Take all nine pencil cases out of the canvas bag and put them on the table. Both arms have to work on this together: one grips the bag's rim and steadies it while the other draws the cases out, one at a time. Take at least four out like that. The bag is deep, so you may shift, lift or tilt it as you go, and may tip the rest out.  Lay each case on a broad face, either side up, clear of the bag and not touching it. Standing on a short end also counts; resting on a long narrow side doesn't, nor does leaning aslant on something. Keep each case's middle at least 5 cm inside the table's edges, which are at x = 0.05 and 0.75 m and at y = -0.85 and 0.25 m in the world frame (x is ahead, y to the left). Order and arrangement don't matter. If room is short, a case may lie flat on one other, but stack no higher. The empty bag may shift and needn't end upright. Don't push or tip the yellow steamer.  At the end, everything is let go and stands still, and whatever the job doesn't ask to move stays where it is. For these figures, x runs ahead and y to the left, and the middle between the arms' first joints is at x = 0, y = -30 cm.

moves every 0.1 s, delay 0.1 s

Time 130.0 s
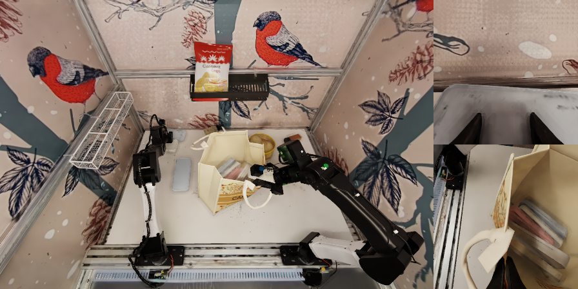C550 R533655329430570511503487599004 L419714454504545589600500496052

L496483483487496500500
L495465488491496500500
L494448494496496501500
L494449500500496502500
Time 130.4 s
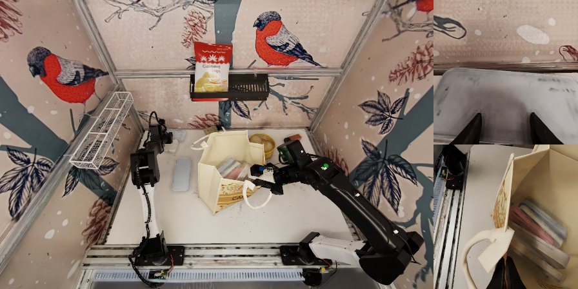C550 R533655329430570511503487599004 L420713449505558582600498496052

L493455503504497502500
L493468504504497502500
L493478503503497502500
L492479504504496503500
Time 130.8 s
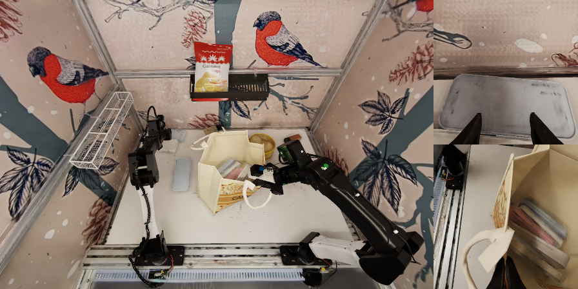C550 R533655329430570511503487599004 L420706448505559580600497496052

L492477506505496503500
L492476507506496503500
L492476507506497503500
L492476507506497503500
L492475507506497503500
L492475507506496503500
L492476507506496503500
L492475507506496503500
L492475507506497503500
L492475507506497503500
L492475508507497503500
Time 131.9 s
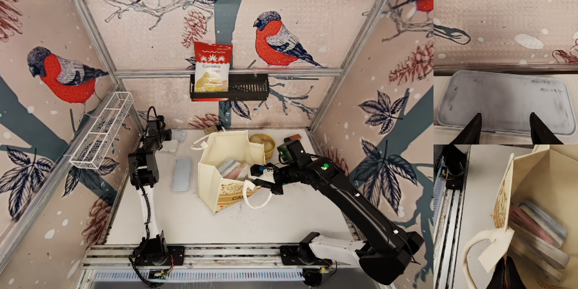C550 R533655329430570511503487599004 L420707448505561579600497496052

L492475508507496503500
L492474508507496503500
L492475508507496503500
L492475508507496503500
L492475508507497503500
L492474508507497503500
L492474508507497503500
L492475508507496503500
L492475508507496503500
L491483517507496503500
L490492527507497503500
L489502534506497503500
L490523532503497502500
L492541519498496501500
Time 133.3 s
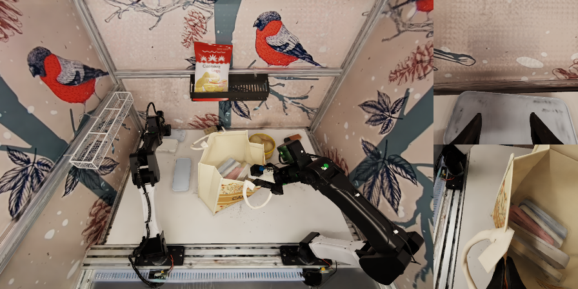C550 R533655329430570511503487599004 L419702456504554584600499496052

L493545510497496501500
L493539505499496502500
L493529506502496502500
L493532505502496502500
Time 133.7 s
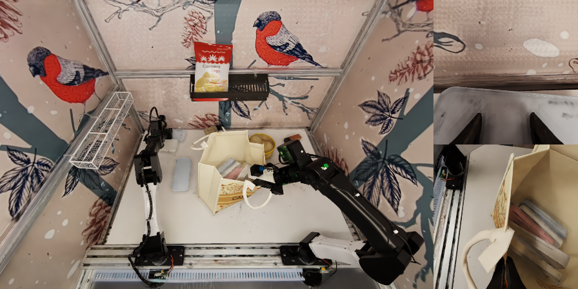C550 R533655329430570511503487599004 L418714458504558582600498496052

L493542504501496501500
L493542501499496501500
L494541497496496500500
L495541489494496500500
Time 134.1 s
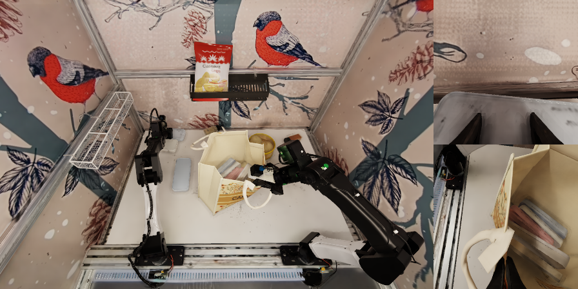C550 R533655329430570511503487599004 L418714461504551586600500496052

L496542483493496500500
L496542477492496500500
L497541473489496499500
L497541471488496499500
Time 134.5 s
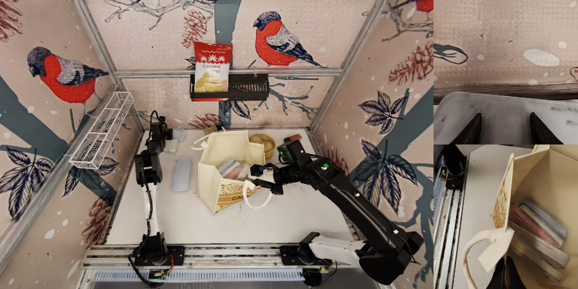C550 R533655329430570511503487599004 L418714460504546589600500496052

L496541470487496499500
L495542470487496499500
L494541472487496500500
L494541473487496500500
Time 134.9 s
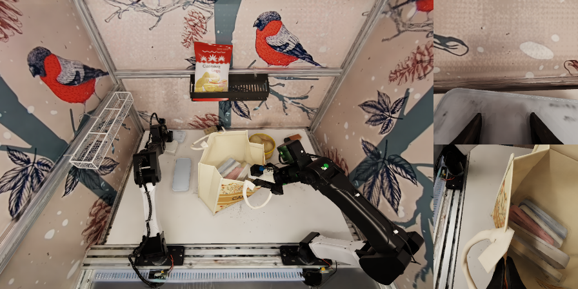C550 R533655329430570511503487599004 L419714456504546589600500496052

L493541474487496500500
L493541474486496500500
L493541474486496500500
L493541475486496500500
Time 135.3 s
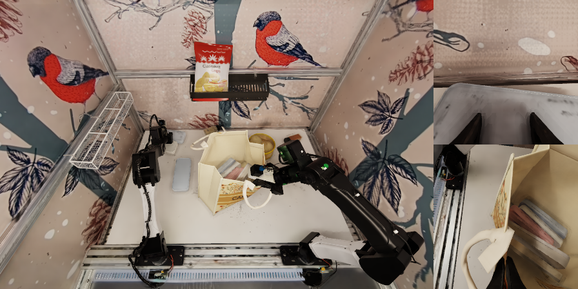C550 R533655329430570511503487599004 L419714453504545589600500496052

L492541478486496500500
L492541480486496499500
L492541481486497499500
L492541481487496500500
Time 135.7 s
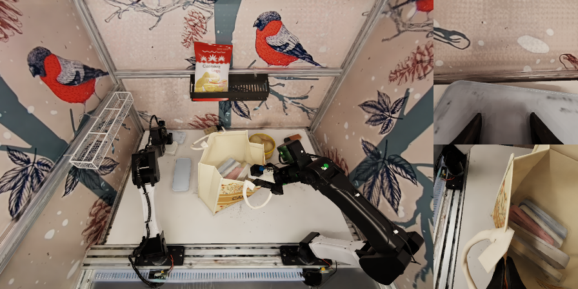C550 R533655329430570511503487599004 L419714452504545589600500496052

L492541481486496500500
L492541481486496500500
L492541481486496500500
L492541481486496500500
L492541481486496500500
L492528482486496500500
L492516483486496500500
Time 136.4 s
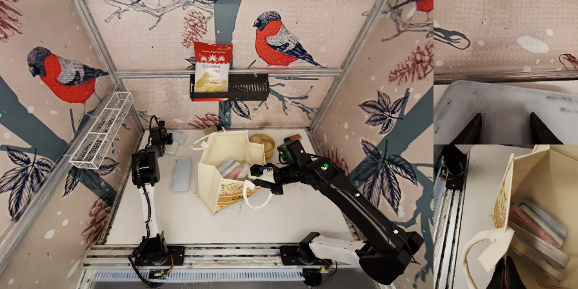C550 R533655329430570511503487599004 L419714452504545589600500496052

L492502485487496500500
L493490488488497500500
L493477490491497500500
L493463491495496500500
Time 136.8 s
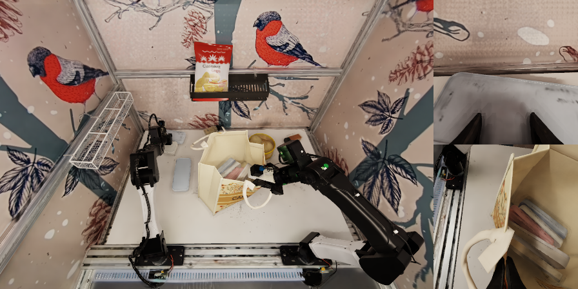C550 R533655329430570511503487599004 L419714448504554584600499496052

L493447489499496500500
L493432490503497501500
L502425489506498502500
L512428487507500503500
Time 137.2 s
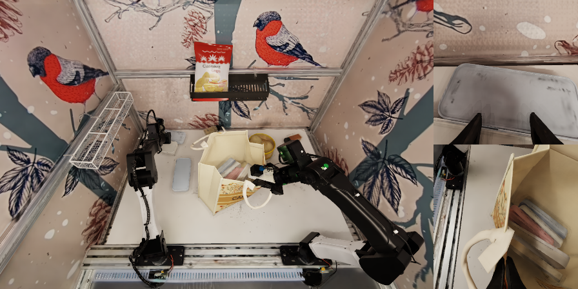C550 R533655329430570511503487599004 L419707443504561579600498497052

L526434483505502503500
L534437481504503503500
L544435478504505503500
L546431476504506503500
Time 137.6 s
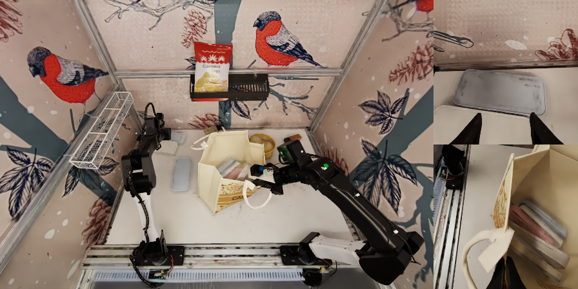C550 R533655329430570511503487599004 L426692436506562579600498494052

L544430475504505503495
L541431474504504503495
L542435472503504503500
L543436472503504503500
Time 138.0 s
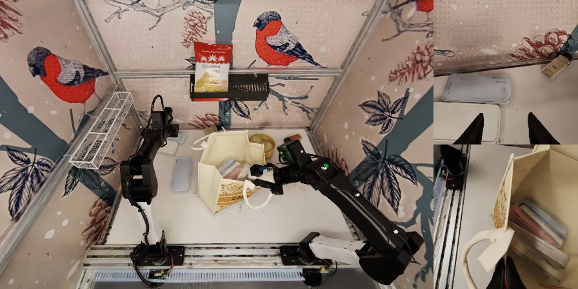C550 R533655329430570511503487599004 L440677428512562577599499486047

L543434472503504502500
L543431472504504502500
L544430470505504502500
L545432467504504502500
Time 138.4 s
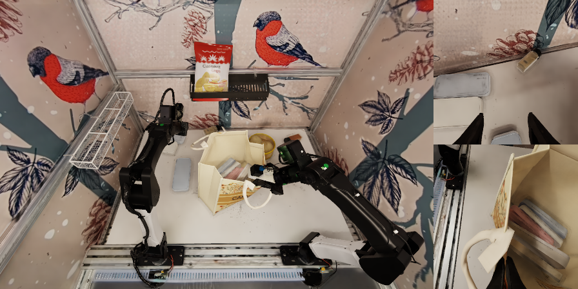C550 R533655329430570511503487599004 L458663417518566573597501475047

L539441470504502501500
L533449473504501501500
L527457475503499500500
L516464483504498500500
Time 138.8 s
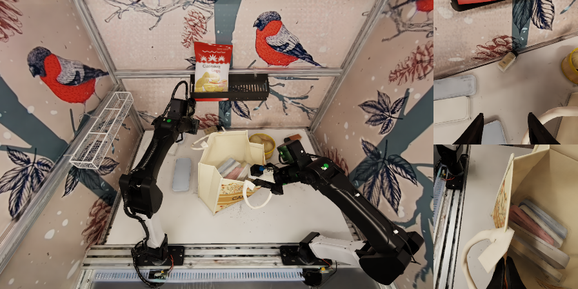C550 R533655329430570511503487599004 L473651407522568570594503467047

L518463483504498499500
L520462482505499499500
L527459478505500499500
L522464484506499499500
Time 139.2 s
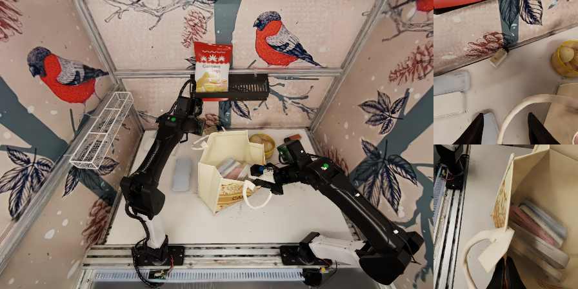C550 R533655329430570511503487599004 L479648402523570567593504464047

L522469483505499499500
L522474482504499499500
L528474478503500499500
L523474484504499498500
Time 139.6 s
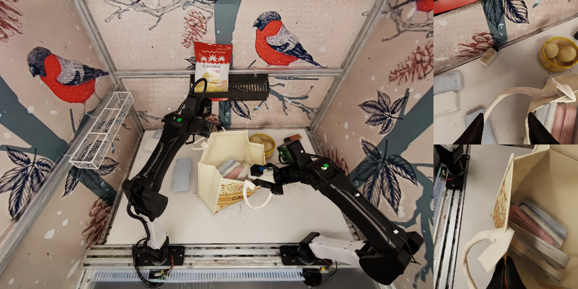C550 R533655329430570511503487599004 L489643393526572565591505458047

L523479484504499499500
L523488484502499500500
L528493480501500500500
L523490486
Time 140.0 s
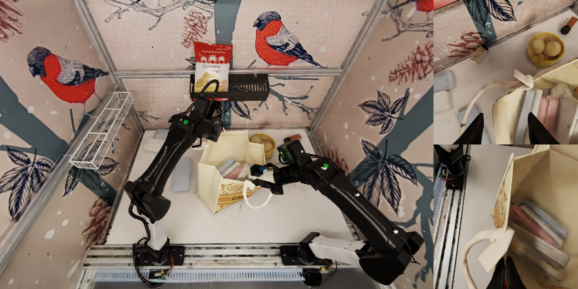C550 R533655329430570511503487599004 L498641385528574562588506453047

L522494487502499499500
L521498486502499499500
L526503482501500499500
L521502486
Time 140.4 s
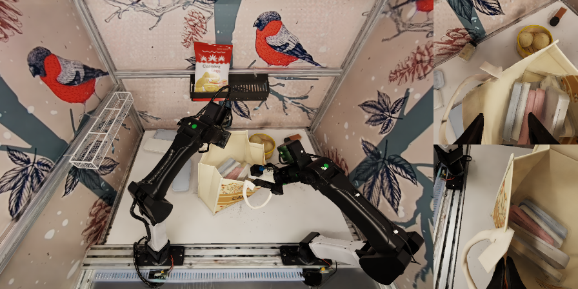C550 R533655329430570511503487599004 L506644377529577557585506448047

L520502487502500498500
L518502488502499498500
L522506484502500498500
L520497489504500496500
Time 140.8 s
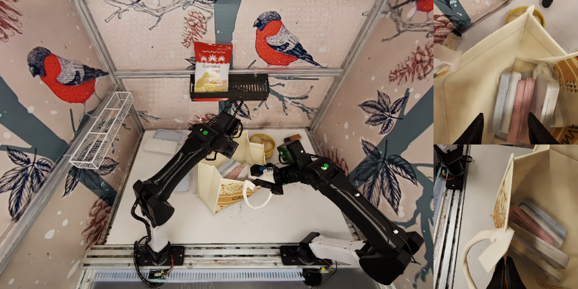C550 R533655329430570511503487599004 L513652370528582550582506443047

L520499490504500495500
L520500493505499495500
L523507490503500495500
L520499494504499495500
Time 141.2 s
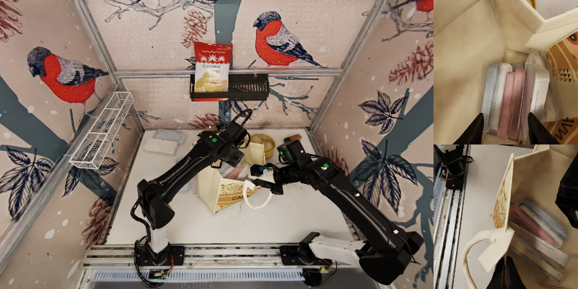C550 R533655329430570511503487599004 L518661364527586544579506439047

L520500497504499494500
L520503500504499494500
L521510498502500495500
L519502500503499495500
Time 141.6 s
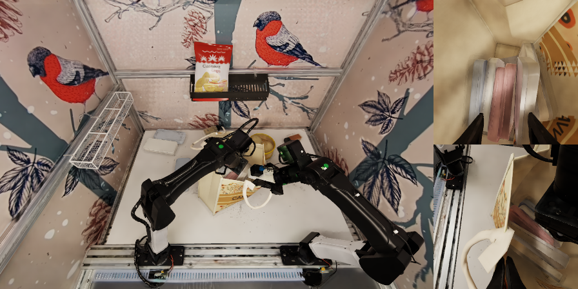C550 R533655329430570511503487599004 L522667359527588540577506436047

L519499503503499494500
L518502505503498495500
L518506504502499496500
L517508504502499496500
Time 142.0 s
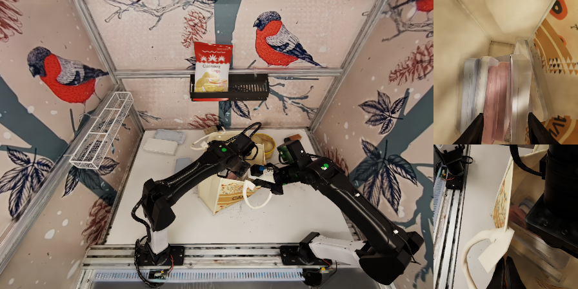C550 R533655329430570511503487599004 L524669357528588539576505435047

L516506504502499496500
L516503505502498496500
L516502506503498496500
L516502506503498496500
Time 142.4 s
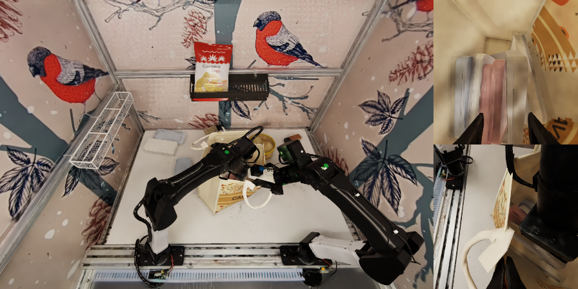C550 R533655329430570511503487599004 L525674356527589536575504434047

L516501505503498495500
L514500506503498495500
L513498506503498496500
L512496507503498496500
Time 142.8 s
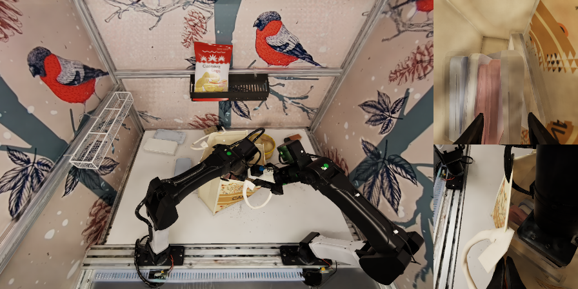C550 R533655329430570511503487599004 L527676356527589535574504433047

L511495507503498496500
L511494507504498495500
L511493507504498495500
L511493507504497495500
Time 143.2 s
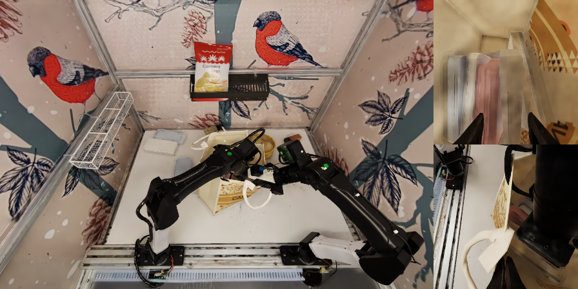C550 R533655329430570511503487599004 L527676355527590535574504433047

L510493507504497495500
L510493507504497495500
L510492507504498495500
L510492507504498495500
L510492507504498496500
L510492507504498496500
L510492507504497496500
L510492507504497496500
L510492507504497496500
L510492507504498496500
L510492508504498496500
L509492508504498496500
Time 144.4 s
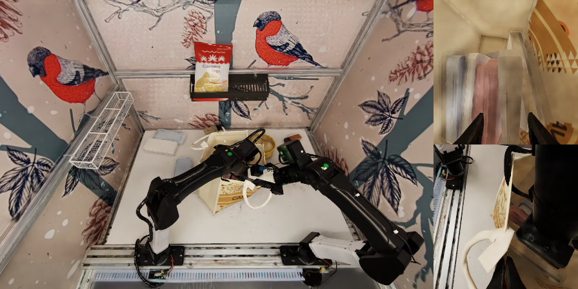C550 R533655329430570511503487599004 L527677355527590535574503433047

L509491508504498496500
L508491508504498496500
L508491508504498496500
L509491508504498496500
L509491508504498496500
L508491508504498496500
L508491508504498496500
L509500507501500493500
L510509507497502491500
L509516506497502491500
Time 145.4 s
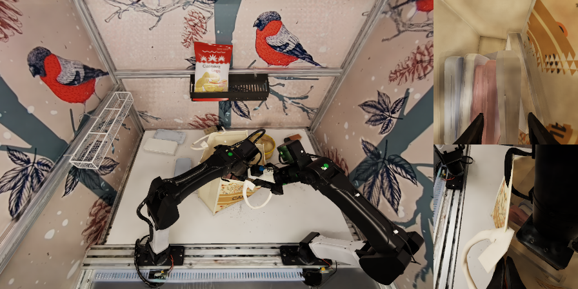C550 R533655329430570511503487599004 L528677355528590534574503433047

L508516506499501493500
L508506507502501494500
L509501507504501494500
L509500508505500494500
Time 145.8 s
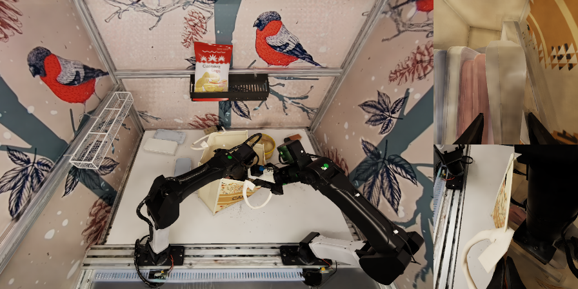C550 R533655329430570511503487599004 L528685354531591528573496432047

L507503507504500495500
L505499507504500496500
L502497505503500497500
L500497503
